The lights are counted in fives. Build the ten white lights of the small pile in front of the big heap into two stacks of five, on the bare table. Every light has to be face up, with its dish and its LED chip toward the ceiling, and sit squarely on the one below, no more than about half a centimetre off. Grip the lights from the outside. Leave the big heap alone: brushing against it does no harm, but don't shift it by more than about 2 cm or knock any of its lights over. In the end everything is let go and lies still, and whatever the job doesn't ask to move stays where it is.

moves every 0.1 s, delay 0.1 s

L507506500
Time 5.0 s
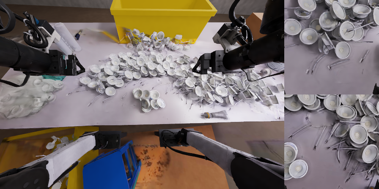C566 R565566305498589546600499506092 L431564301500588548600499501092

L515512500499499498500
L530523499497495492500
L542528498496490487500
L552535496494485481500
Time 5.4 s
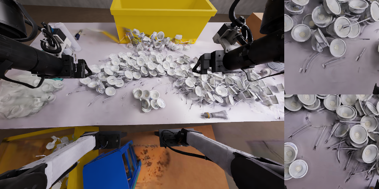C566 R565566305498589546600499506092 L437570302503590543600496502092

L557539496492481478500
L559542495490478475500
L561542495489477474500
L563541494488477472500
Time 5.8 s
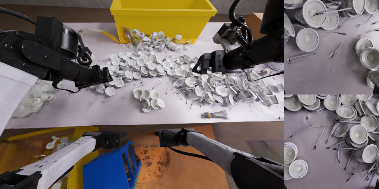C566 R565566305498589546600499506092 L455586302515592536596478517092

L564541493488477472500
L562539492487479473500
L558538490486480475500
L545530492488485482500
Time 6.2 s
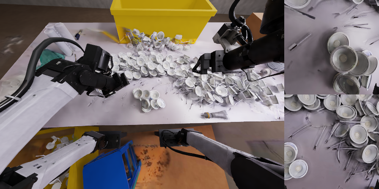C566 R565566305498589546600499506092 L475600302531589533583457537092

L534525492490490489500
L520513495494494493500
L511505496497496496500
L506501497498498497500
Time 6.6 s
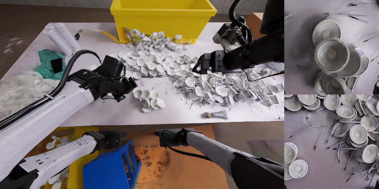C566 R565566305498589546600499506092 L484607300537588530573452549092

L506500498
L505500498
L505500499
L504500498
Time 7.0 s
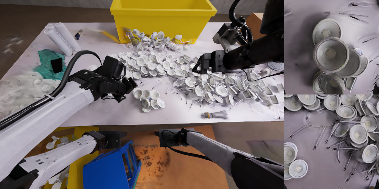C566 R565566305498589546600499506092 L484608300538588530571452551092

L503500499
L502500499
hold
hold
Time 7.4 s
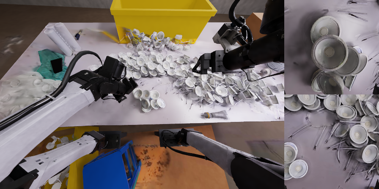C566 R565566305498589546600499506092 L485608300539587529571451550092

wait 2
L503507503499501501500
L507515505497501501500
L513531510494502502500
L518542513491503502500
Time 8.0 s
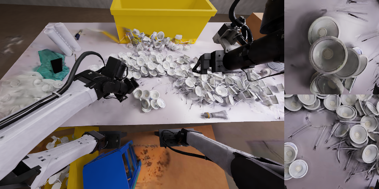C566 R565566305498589546600499506092 L487609301539587529572452550092

L518547511491503502500
L518545509492503502500
L513530506495502501500
L508522503496500502500
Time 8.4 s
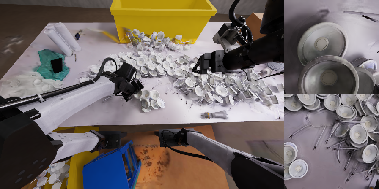C566 R565566305498589546600499506092 L493626305538591519575458551092

L504509503
L503503502
L501500503500499500494
L500500503500499500494
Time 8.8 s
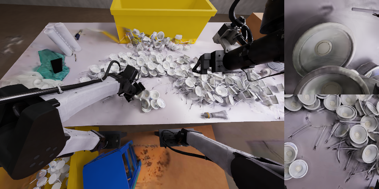C566 R565566305498589546600499506092 L495630305537591516575460552091

R498508498500498500500 L500500503500500500488
R496516496501495501500 L500500503500500501488
R492526492503484502500 L500500503501500500488
R487528489506474503500 L500498503501500500488
